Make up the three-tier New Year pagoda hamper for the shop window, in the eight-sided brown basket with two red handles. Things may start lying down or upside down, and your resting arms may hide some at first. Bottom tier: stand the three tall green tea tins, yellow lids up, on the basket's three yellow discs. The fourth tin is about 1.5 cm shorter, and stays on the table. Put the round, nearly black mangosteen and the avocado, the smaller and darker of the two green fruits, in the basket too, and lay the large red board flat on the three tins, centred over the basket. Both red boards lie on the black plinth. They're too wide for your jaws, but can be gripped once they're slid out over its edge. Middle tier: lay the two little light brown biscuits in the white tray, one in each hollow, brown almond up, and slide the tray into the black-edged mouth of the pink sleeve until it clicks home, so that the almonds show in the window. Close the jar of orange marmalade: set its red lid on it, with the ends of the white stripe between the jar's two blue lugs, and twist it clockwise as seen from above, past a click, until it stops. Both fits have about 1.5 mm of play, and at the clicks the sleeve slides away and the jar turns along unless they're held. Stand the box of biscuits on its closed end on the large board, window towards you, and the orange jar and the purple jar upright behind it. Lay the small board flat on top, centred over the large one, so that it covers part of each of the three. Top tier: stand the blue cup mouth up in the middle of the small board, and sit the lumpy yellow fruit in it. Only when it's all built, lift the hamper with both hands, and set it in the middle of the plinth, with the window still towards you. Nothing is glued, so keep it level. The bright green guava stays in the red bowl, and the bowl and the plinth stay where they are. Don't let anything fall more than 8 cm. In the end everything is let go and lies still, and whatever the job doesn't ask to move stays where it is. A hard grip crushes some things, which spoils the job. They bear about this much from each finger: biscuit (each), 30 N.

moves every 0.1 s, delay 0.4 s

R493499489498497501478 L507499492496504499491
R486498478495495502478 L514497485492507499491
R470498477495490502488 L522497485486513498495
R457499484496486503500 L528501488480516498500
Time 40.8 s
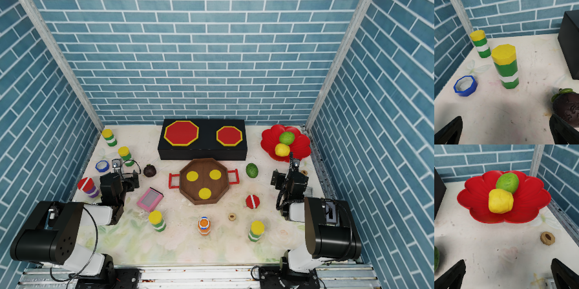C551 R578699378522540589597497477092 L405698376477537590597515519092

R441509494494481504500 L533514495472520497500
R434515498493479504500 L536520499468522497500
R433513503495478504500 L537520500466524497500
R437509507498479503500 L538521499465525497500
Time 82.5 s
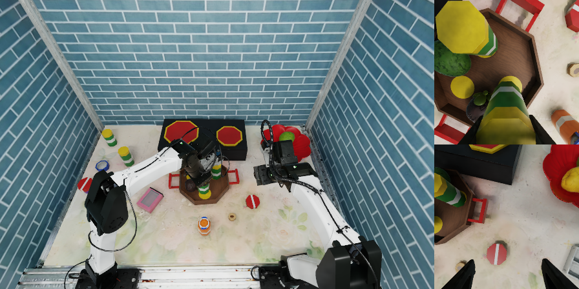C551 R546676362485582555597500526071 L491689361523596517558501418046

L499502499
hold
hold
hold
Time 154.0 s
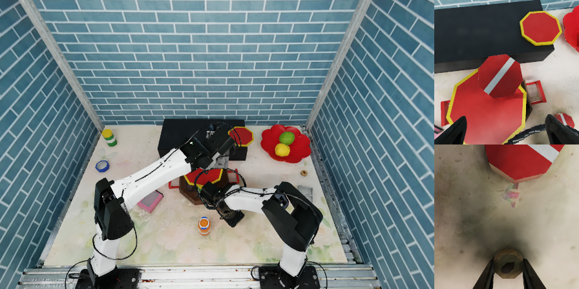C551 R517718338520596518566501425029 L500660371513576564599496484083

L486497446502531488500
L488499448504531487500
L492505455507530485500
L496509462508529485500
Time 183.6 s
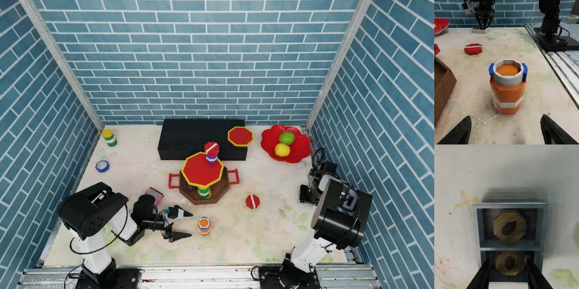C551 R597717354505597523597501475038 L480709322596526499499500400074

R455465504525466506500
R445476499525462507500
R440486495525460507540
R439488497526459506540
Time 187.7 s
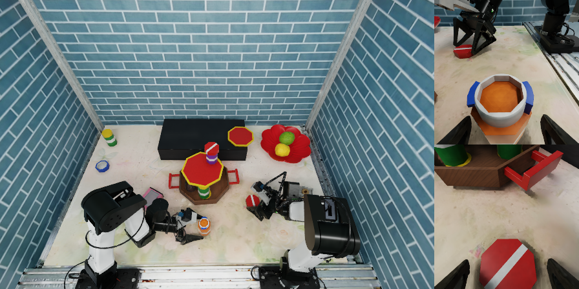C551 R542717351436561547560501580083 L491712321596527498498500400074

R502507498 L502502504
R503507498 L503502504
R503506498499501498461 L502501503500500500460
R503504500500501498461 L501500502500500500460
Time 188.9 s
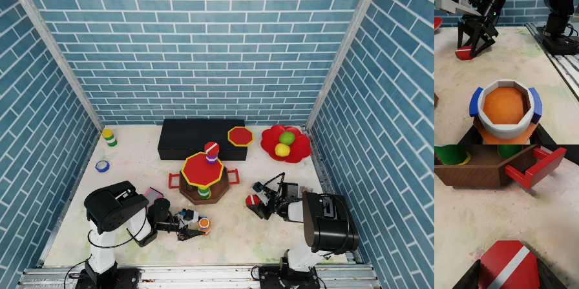C551 R541718351436561547560501580057 L492712322596527499499500400046

R499484502
R498488501
R498489503
R498488505503499501490
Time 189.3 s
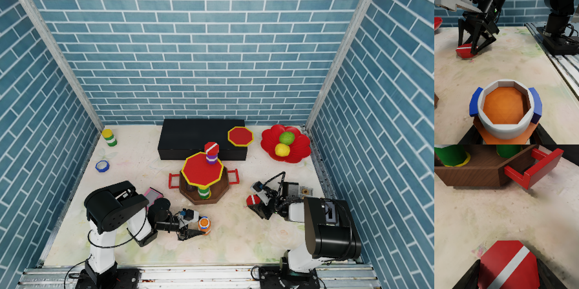C551 R542716351438562547561501579057 L492712322596527499499500400046

R498487507504499501490
R499487507504499501490
R499489506504499501490
R498493503
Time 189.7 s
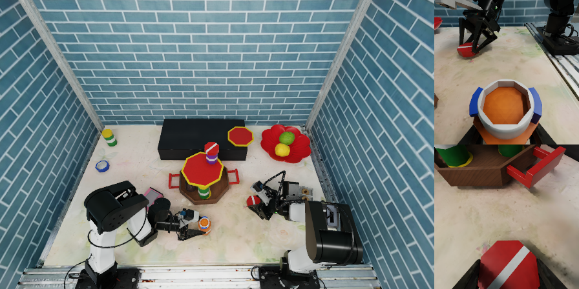C551 R542715349438564546562504579057 L492712322596527499499500400046

R497497500
R498498500
R498499500
R498499500
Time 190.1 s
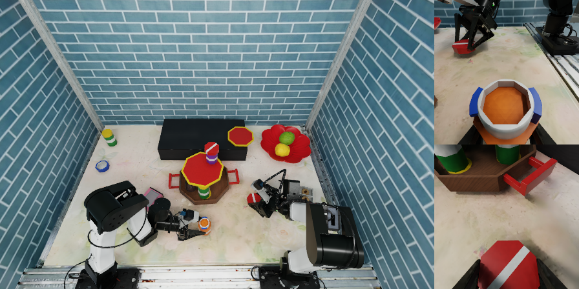C551 R542713351438563548562501579057 L492712322596527498498500400046

hold
hold
hold
hold
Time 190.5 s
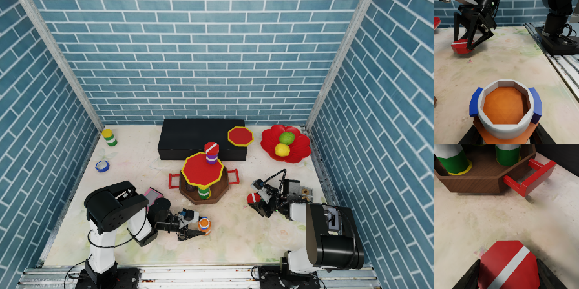C551 R542713351438562548561501579057 L492712322596527498498500400046

hold
R495486494500495502490
R490472488500490504490
R480462480501482505490
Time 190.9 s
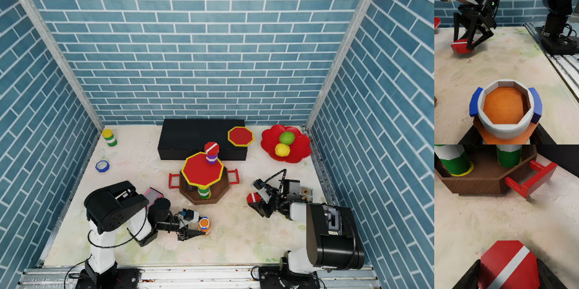C551 R541712351437562547561501579057 L492712322596527498498500400046

R473462472500475505490
R463469459497469503490
R454473450495465502490
R449477445493462502490
R450480444492463502490
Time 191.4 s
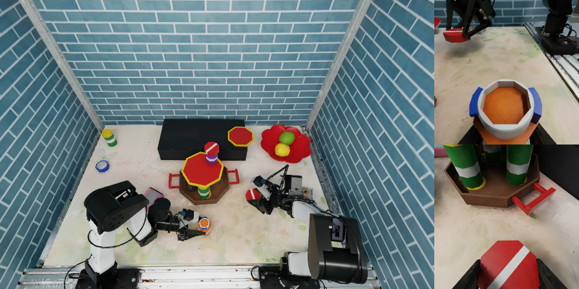C551 R539705351433558545555499583057 L492712322596527498498500400046

R452482447492464501490
R453484449493465500490
R462495462495473498490
R471506475497480496490
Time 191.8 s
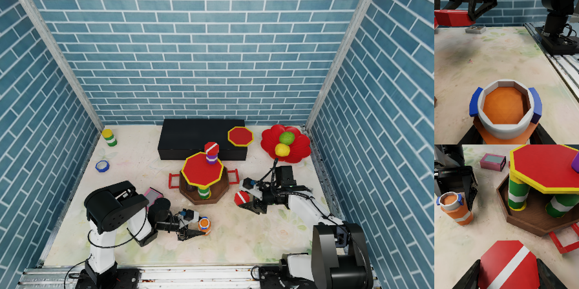C551 R525692341419556518519497598057 L492712322596527498498500400046

R484516482496489495490
R491519487495495495490
R498514491496498495490
R501512494497500495490
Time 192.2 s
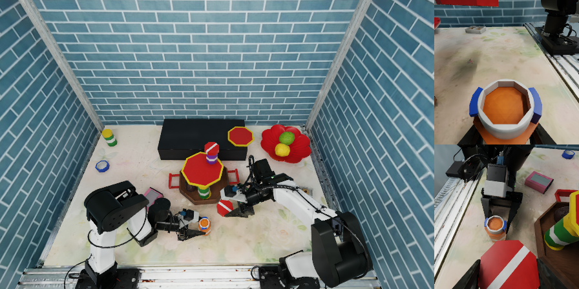C551 R510687329418555488483497599057 L492712322596527498498500400046

R504512495496501495490
R504512495496501495490
R504512494496501495490
R504512494496501495490
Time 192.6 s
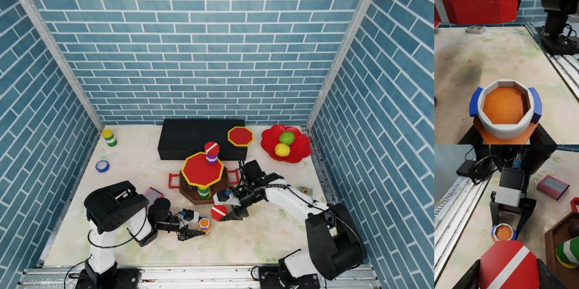C551 R506688326419556481475498597057 L492712322596527498498500400046

R504511494496501495490
R504508495497501496490
R503505497498500498490
R502502497
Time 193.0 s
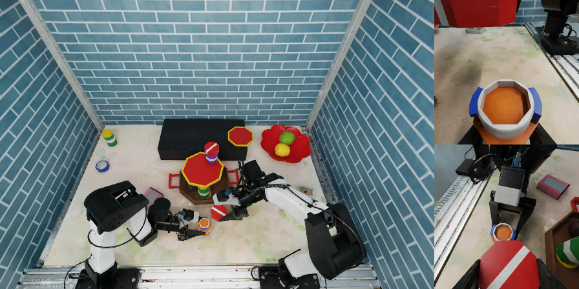C551 R506689326420556481475498597057 L492712322596527498498500400046

hold
hold
hold
hold
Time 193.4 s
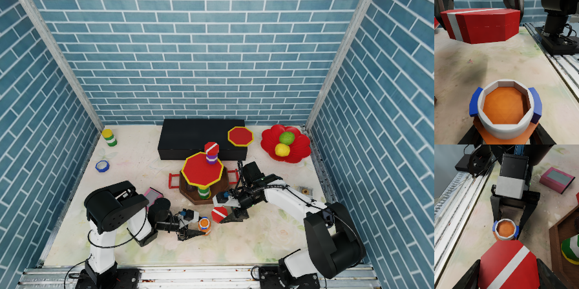C551 R506691326421559480476501597057 L492712322596527498498500400046

hold
hold
R492501505502503498490
R484503510503507496490
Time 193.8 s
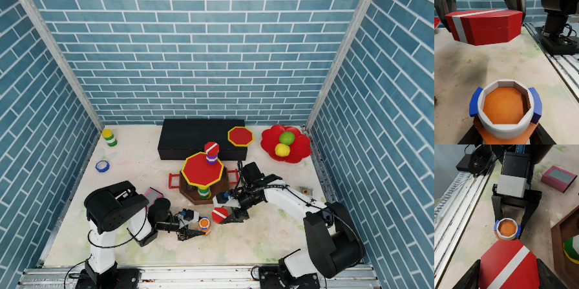C551 R507691325422559479476502597057 L492712322596527498498500400046

R477504507503506496490
R473503506503506498490
R475502505503505500490
R477503504503504501490
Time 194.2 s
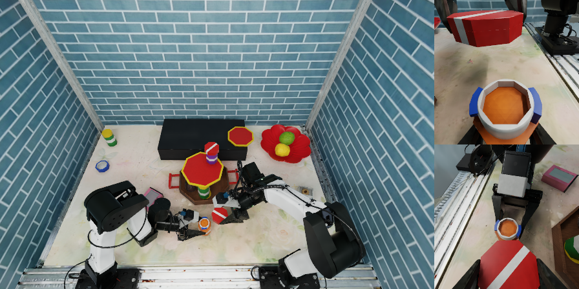C551 R507692325422559479476503597057 L492712322596527498498500400046

R480501502501502503490
R481500499500500504490
R484499498500499504490
R486498497499499504490
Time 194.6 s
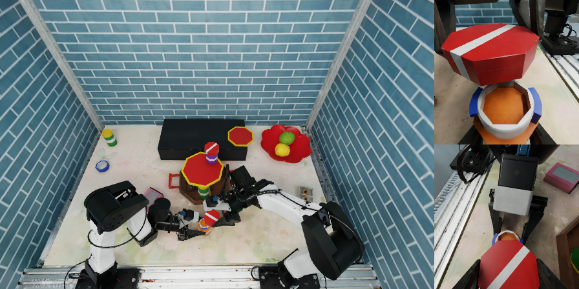C551 R500694323424562481478503597057 L492712322596527498498500400046

R490497499500500504490
R492496501500500504490
R494496502500500503490
R494495502501500503490
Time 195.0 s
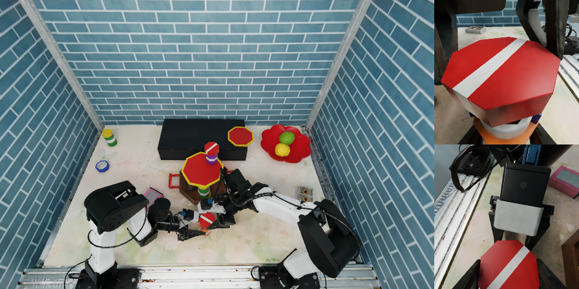C551 R495695321424562480477503597057 L492712322596527498498500400046

R494495502501500503490
R494494502501500503490
R495495502501500503490
R496496501
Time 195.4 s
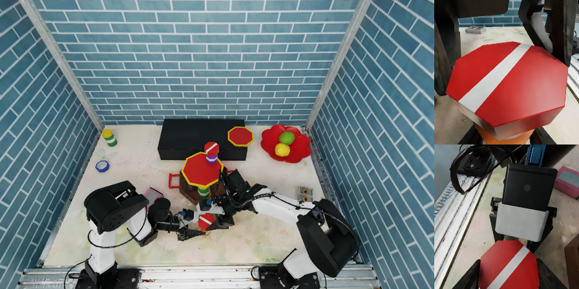C551 R494696321424561479477504597057 L492712322596527498498500400046

R497496501
R498498500
R500498500
R500499500
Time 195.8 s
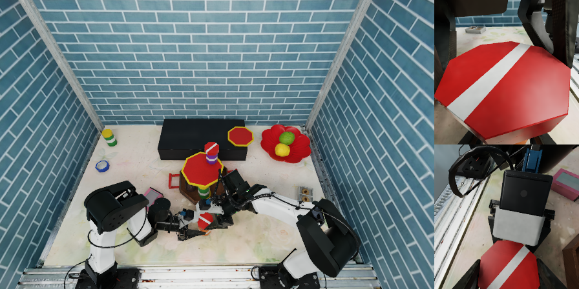C551 R493695321423560480477503597057 L492712322596527498498500400046

R500501500
R500503500
R500505500
R500507499
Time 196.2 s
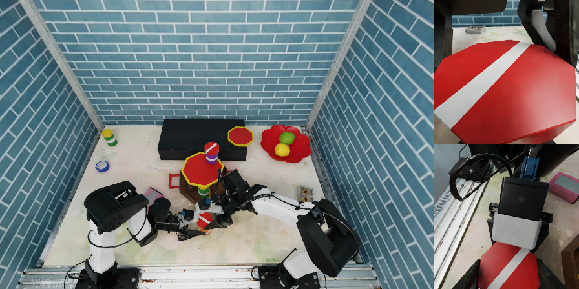C551 R493695321422559480477503597057 L492712322596527498498500400046

R501507498
R501506498
R501504499
R501504499
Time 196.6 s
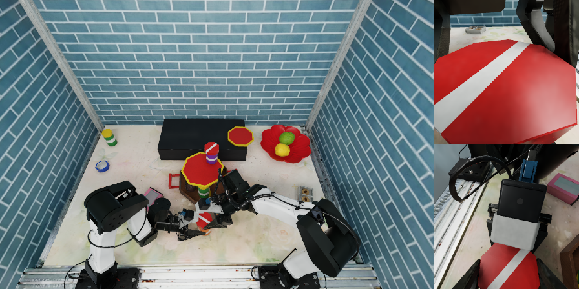C551 R492695322422559480477502597057 L492712322596527498498500400046

R501504499
R501504499
R501504499
R501503499
